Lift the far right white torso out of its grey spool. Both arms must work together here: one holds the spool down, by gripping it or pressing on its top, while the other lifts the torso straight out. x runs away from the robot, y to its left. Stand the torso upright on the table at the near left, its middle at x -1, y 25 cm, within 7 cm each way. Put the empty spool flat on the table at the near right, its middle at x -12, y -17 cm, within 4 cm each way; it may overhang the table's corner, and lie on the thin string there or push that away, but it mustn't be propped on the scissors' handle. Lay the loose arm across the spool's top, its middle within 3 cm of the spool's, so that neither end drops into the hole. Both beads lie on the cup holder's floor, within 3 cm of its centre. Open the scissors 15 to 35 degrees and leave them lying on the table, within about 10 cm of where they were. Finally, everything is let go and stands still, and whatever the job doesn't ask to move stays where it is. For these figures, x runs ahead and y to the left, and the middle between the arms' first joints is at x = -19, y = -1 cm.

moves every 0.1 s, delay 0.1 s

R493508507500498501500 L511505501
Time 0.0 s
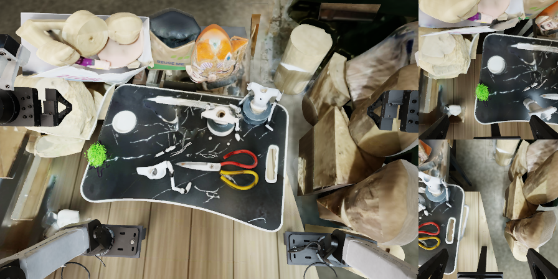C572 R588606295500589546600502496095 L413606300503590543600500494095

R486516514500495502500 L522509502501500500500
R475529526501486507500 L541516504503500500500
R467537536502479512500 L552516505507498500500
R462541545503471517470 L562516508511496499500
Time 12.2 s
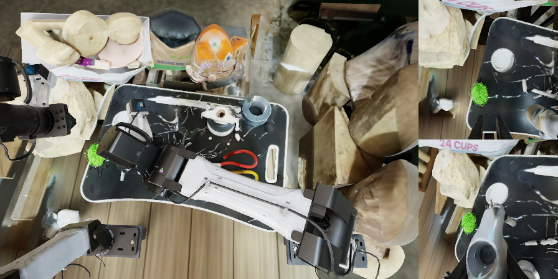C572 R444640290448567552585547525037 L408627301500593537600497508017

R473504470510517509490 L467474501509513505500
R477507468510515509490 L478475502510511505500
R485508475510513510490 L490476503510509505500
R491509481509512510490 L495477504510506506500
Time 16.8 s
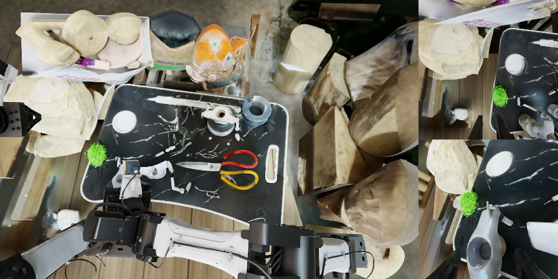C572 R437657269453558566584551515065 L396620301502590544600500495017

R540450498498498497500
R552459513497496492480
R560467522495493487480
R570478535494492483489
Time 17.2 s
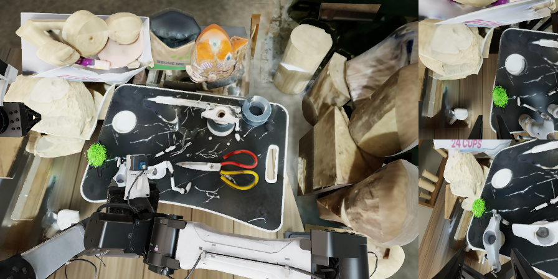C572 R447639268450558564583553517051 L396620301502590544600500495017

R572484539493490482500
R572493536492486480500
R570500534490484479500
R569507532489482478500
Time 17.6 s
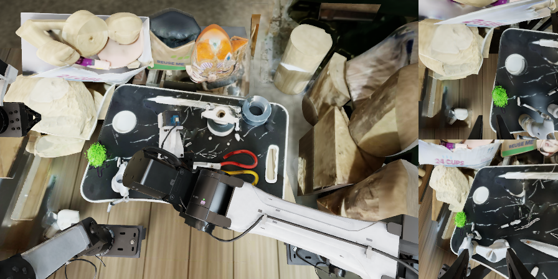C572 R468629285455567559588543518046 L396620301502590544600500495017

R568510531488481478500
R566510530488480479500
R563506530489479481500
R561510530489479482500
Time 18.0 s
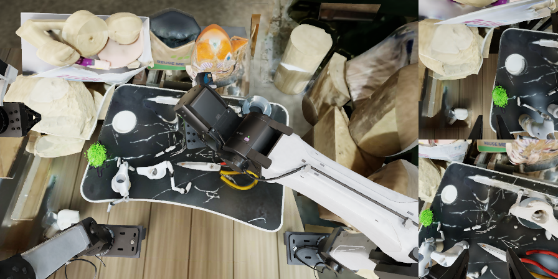C572 R491630302464580548593527524046 L396620301502590544600500495017

R560518530488479481500
R559531529486479480500
R559537528485480481500
R558540526486481482500
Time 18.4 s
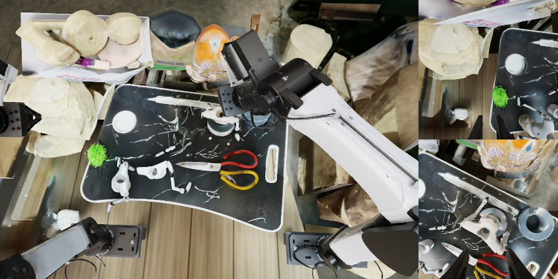C572 R511632318473588538593513534046 L396620301502590544600500495017

R557541525487482484500
R552546522488483486500
R549551520489484488500
R537552512491487491500
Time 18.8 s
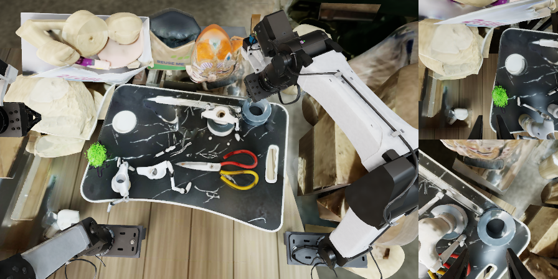C572 R530644330484595527590502544046 L396620301502590544600500495017

R527550507493489494500
R515540502495492497500
R509535499496494498500
R503525497496496499500
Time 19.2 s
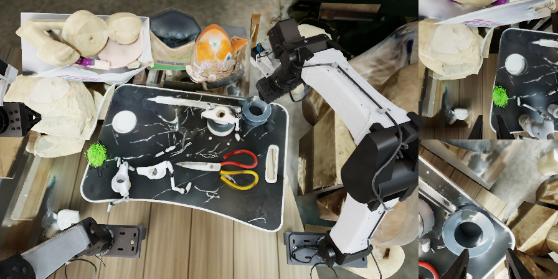C572 R540657334489597521585498552046 L396620301502590544600500495017

R502518495496498500500
R503513494496500500500
R503512492495500500500
R503513491495500500500
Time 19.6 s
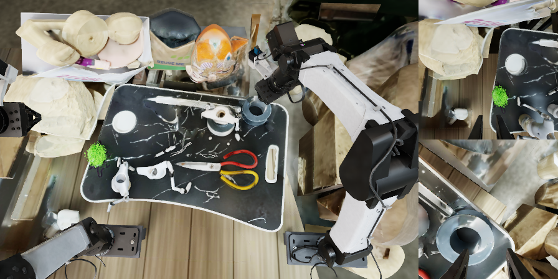C572 R539659335488597522584498554046 L396620301502590544600500495017

R503512491495500500500
R503511492495500500500
R501507494496500500500
R500504495
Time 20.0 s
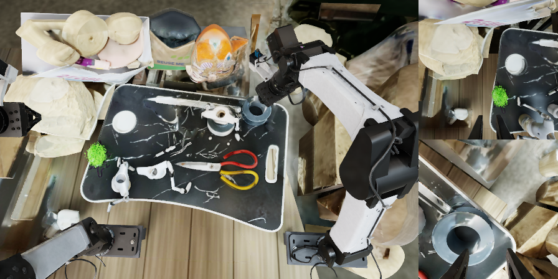C572 R540661334489597520584498554046 L396620301502590544600500495017

R499502496
R499500497
hold
hold
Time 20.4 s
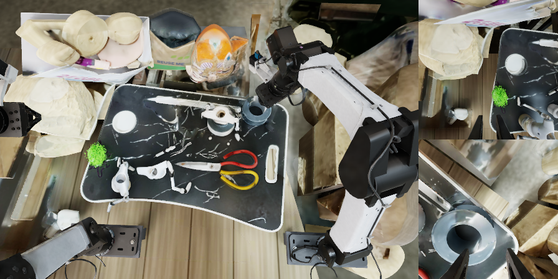C572 R540662333489598518584500554046 L396620301502590544600500495017

hold
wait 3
R499508502
R499517503
R499522504
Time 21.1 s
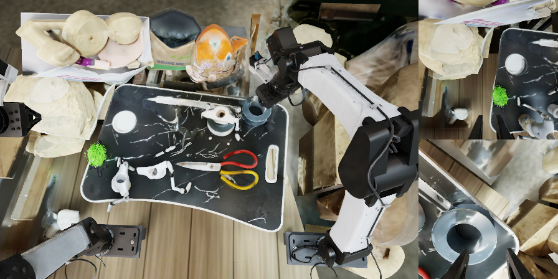C572 R540663333489598517584500554046 L396620301502590544600500495017

R500524503
R499520504
R499516504
R499509504503500501500
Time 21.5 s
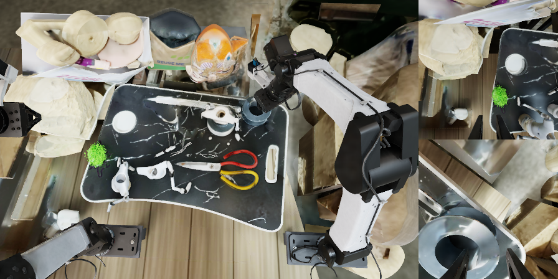C572 R540670333489598516584500554046 L396620301502590544600500495017

R499505504
R499502503
R500501503
R500501502
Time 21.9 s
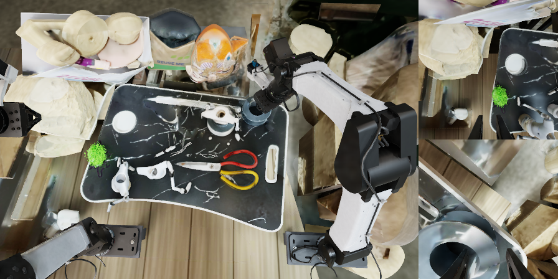C572 R540671334489598517584500554046 L396620301502590544600500495017

hold
hold
hold
hold
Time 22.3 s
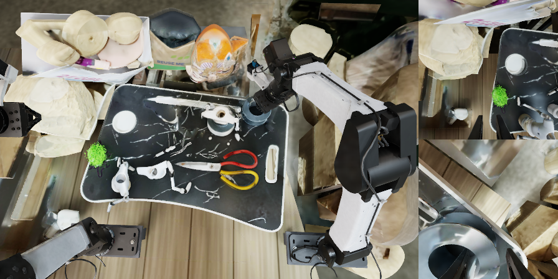C572 R540672334489598517584500554046 L396620301502590544600500495017

R500499500500500500463
R501499500500500500463
R501499500500501500480
R501499499500501500486
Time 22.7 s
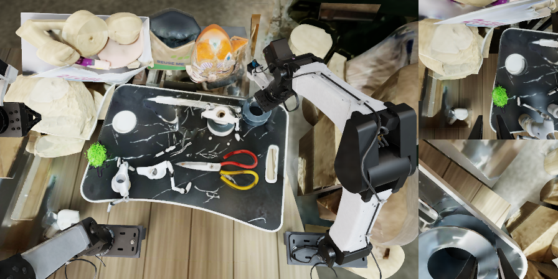C572 R540672334488598518584500555023 L396620301502590544600500495017

R501499499500501500486
R501499499500501500486
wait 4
R501491499
R501483499
R501475499
R500466501
